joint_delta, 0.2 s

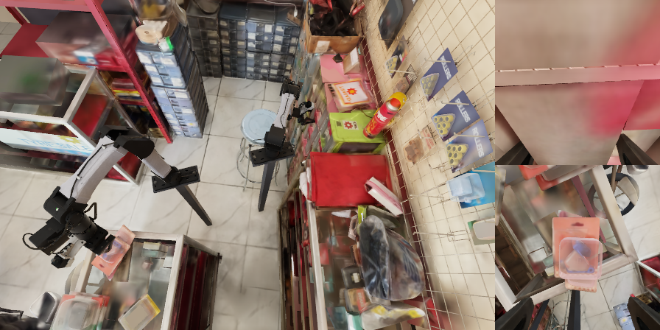R joints -49 92 84 -66 -1 -6, 231 -490 456, 19 -19 -96, -69 -72 0, 92. L joints 146 179 87 57 70 36, -272 607 82, 32 93 -20, 94 -33 -2, 76. Camera 466 -26 1313, -39 11 -91, 28 96 0

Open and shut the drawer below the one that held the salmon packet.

R500500500500500500501 L499499493518487476492
